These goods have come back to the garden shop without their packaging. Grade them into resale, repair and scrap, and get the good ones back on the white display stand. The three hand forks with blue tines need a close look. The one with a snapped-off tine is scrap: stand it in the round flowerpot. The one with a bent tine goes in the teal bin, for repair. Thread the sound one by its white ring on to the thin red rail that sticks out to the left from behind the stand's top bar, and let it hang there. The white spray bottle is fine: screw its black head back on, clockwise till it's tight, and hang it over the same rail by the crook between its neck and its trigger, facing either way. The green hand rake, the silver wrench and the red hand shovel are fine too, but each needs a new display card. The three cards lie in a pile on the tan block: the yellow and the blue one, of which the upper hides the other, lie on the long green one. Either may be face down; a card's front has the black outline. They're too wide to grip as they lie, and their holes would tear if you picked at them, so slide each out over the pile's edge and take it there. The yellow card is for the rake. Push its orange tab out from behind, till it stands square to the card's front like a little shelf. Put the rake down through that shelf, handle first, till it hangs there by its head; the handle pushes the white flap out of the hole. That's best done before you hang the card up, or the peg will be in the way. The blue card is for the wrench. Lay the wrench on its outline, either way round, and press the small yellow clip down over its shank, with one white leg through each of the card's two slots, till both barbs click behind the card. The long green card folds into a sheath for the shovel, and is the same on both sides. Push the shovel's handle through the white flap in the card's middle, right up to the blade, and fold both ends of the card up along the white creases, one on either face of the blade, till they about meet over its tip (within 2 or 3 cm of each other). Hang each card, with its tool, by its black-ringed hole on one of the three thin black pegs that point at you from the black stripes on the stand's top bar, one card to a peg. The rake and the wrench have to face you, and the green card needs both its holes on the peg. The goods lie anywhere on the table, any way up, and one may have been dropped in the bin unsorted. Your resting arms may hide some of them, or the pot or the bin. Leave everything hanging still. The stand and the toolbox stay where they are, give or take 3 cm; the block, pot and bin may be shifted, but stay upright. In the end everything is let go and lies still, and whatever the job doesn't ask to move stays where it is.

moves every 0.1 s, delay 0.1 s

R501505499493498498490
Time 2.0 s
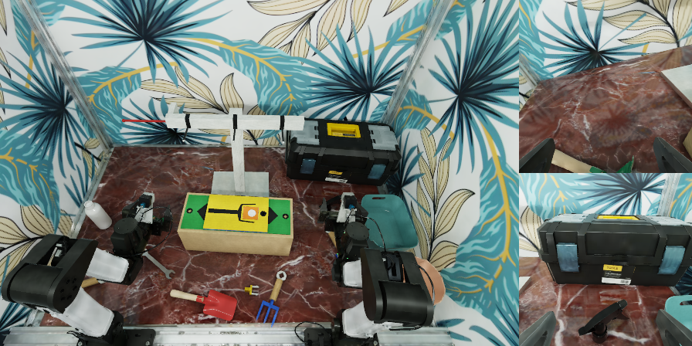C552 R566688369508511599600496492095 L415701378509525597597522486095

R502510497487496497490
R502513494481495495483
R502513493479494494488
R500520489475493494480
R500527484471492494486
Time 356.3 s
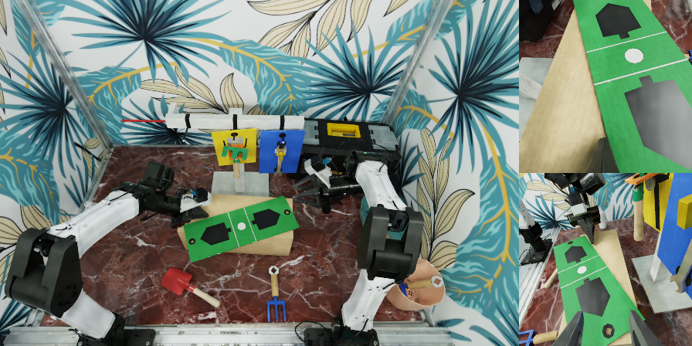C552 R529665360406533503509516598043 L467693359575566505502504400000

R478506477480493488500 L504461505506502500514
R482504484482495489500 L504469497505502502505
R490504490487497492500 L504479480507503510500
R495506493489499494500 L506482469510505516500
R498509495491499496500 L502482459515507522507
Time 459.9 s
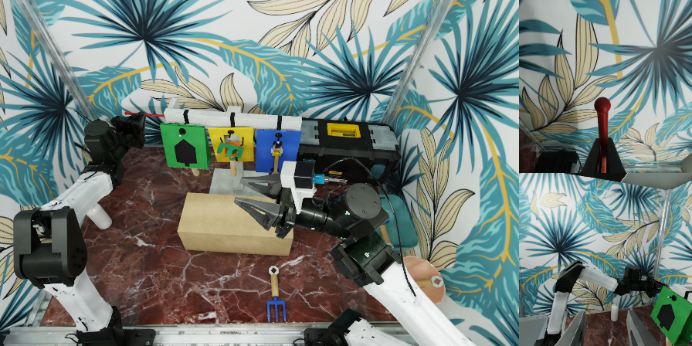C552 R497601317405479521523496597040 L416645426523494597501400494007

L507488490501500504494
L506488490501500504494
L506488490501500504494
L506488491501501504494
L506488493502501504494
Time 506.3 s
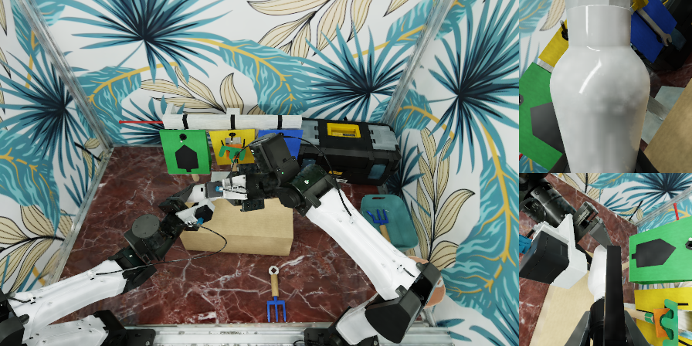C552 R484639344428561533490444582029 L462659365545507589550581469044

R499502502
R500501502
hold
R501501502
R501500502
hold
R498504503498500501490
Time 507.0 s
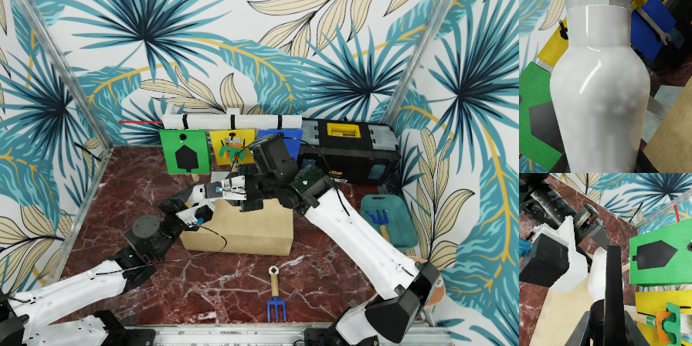C552 R483640344428561532489444582029 L462659365545507589550581468044

R497508506498501502490
R493510507498502502490
R491511507498502501490
R493509506488510504490
R496508505479518507490
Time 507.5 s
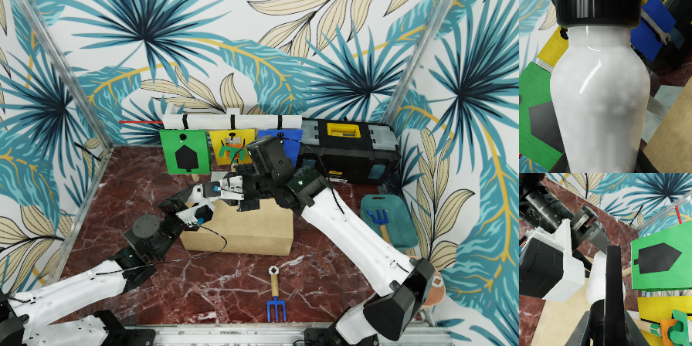C552 R481642345425559530491446584029 L462659365545507589550581468044

R499506504465530513490
R500506502454539518490
R500506501446545521490
R500505500441548522490
R500504498439549523490 L500498500
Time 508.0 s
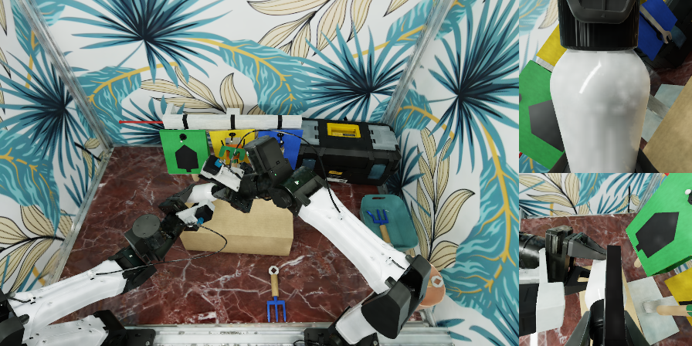C552 R479642346425559531531490594029 L461659366544508589550581469044

R499504498438549524490 L501498500
R499503497438549524490 L501498500
R498503497437549524490 L501498500
R497502496437549525490 L501498500
R496501496436549526490 L501498500
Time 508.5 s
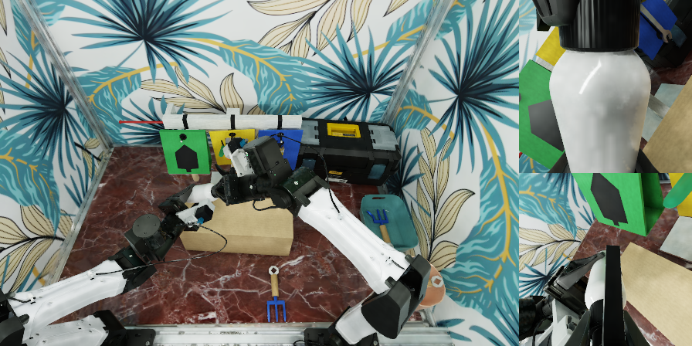C552 R479641348427560532567558546029 L461660366544508589550581468045

R496500498433552528490 L500496500502500499507
R496499500433553528490 L500496500
R496498501442546525490 L500497500
R496497503452539520490 L500498500
R497497504467528514490 L500498500
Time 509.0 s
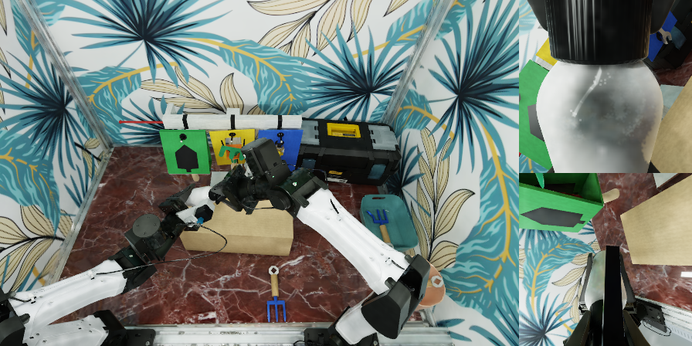C552 R478642348426561529550579463029 L462659366544507589550580468045

R498497505479519509490
R498497505489512505490
R498498505495508502490
R498498505498505501490
R499498505499504500490
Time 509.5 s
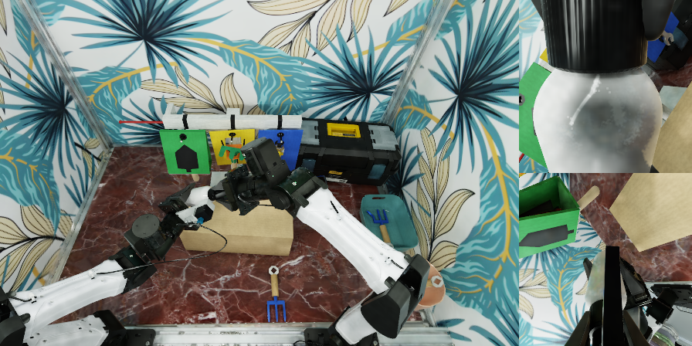C552 R479642348425560529534571438029 L462658366544506589550581470044

R499498505500503500490 L500502499
R499499505 L500503499
R500499505 L501503499
R500499504 L502503499
R501499504 L502503499
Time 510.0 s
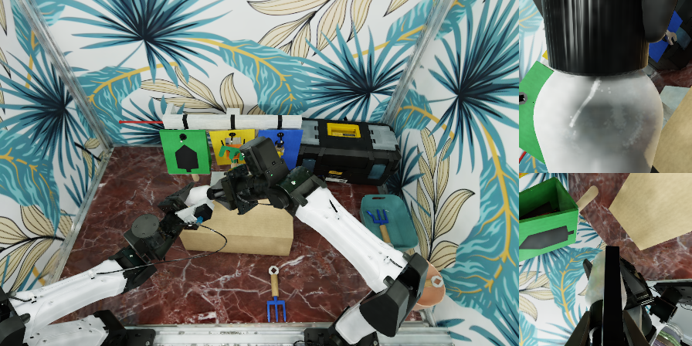C552 R478641348426560529532570436029 L461658366543505590551581471044

R501499504 L502503498
R501499504 L502503498
R501499504 L502503498
R501499504 L502503499
R501499504 L502503499
R501499503 L502502499
R500499502 L502502499
R500499502 L502502499
R500499502 L502502499
R500498502 L502502499
R500499502 L502502499
R500499502 L502502499
R500499502 L501502499
R500499502 L501502499
R500499501 L501501499
R500498502 L501502499
R500499501 L501501499500501501514
L501501499500501501511
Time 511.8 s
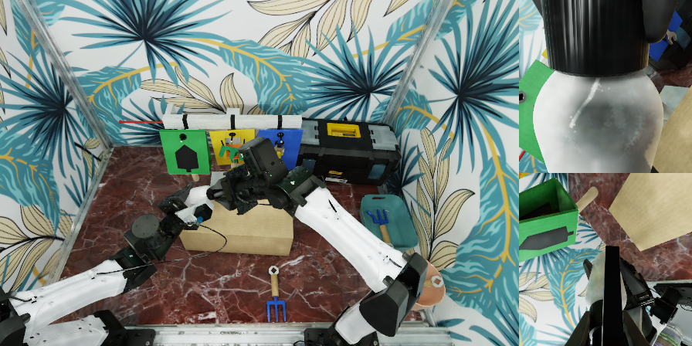C552 R478642349427561530532570436029 L461658366544505590551580470046

R499498498 L499502500499500501506
R499497491498497502490 L493503504499497501500
R499496489497496502490 L492504504499496502500
R499496489497496502490 L493505504499496502500
R499496489508486496490 L494505503499496502500
R498496488519476491490 L494505503499496502500
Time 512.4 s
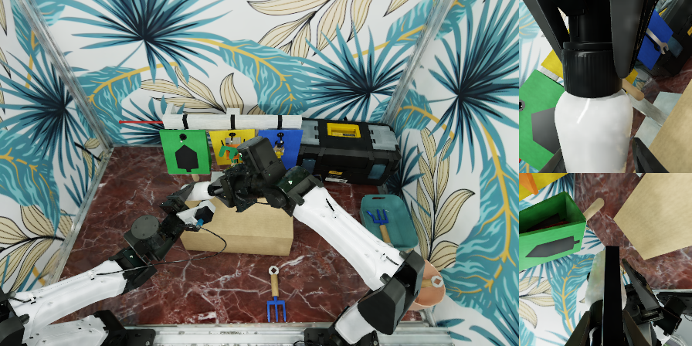C552 R478642351428561534532572439029 L464657365548504588551580468055

R498496489534464484490 L493505500499497502500
R497497489544457479490 L493505497499497502500
R497498491551453476490 L494505497499498502500
R497500492554450475490 L496506499498498502500
R498502493556450474490 L498507500498499502500
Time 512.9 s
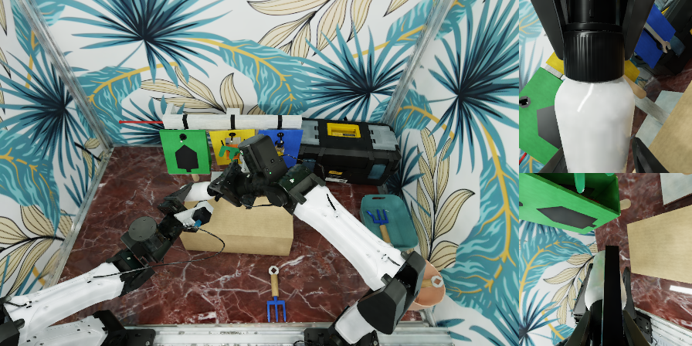C552 R477640350427560533562578494029 L462657364547504588551580469055

R498503493556450473490 L499506500
R498503492548456477490 L499505500
R498503493540463481490 L499503500
R498503493525475487490 L499503500
R498503493513484492490 L499502500
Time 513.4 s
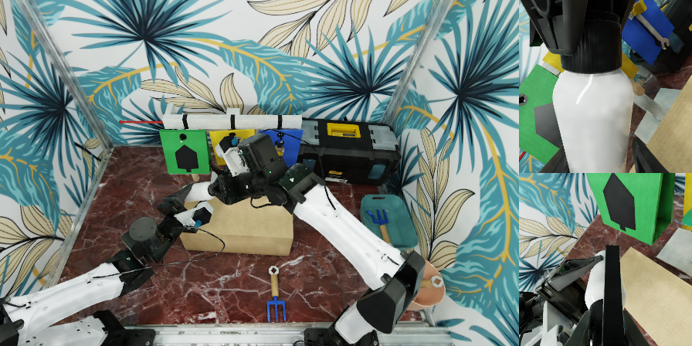C552 R477640348427561533564541566029 L462658364546505588551580469055

R498503493505491495490 L500502500
R498503493501494497490
R498503493499496498490
R498502493498497499490
R498502494497498499490
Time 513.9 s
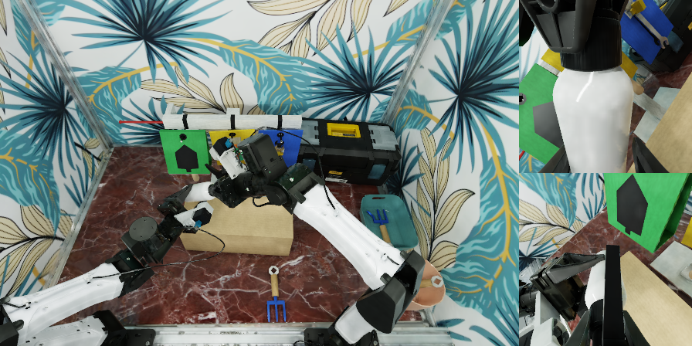C552 R477641348428561532559531575029 L462658364546506588550580468055

R498502494497498499490
R498502495
R499502496
R499502497
R500502499
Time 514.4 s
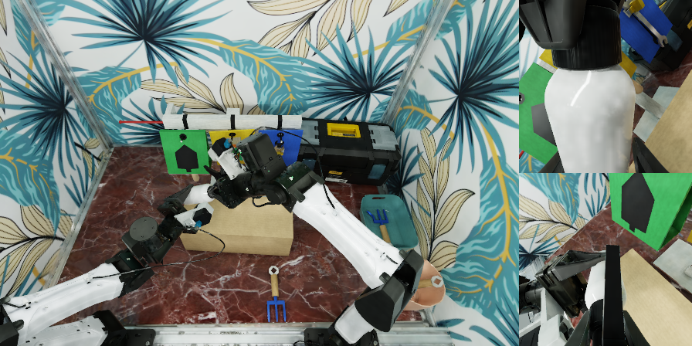C552 R476641347427562529558532575029 L462659364546507588550581468055

R501502500
R501502501
R501502501
R501502501
R501502501
R501502501
R501502501
R501502501
R501502501
R501502501 L500499500501500500495
L500499500501500500495
L500499500501500500494
L500500500500500500494
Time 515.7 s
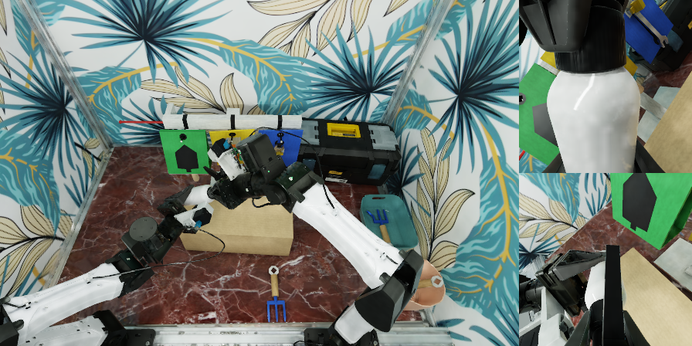C552 R476641346427562529558532575029 L462659364546506589550581468050

L500501500500500500494
L500501500500500500494
L500501500500500500494
L500501500499500500495
L500501500499500500495
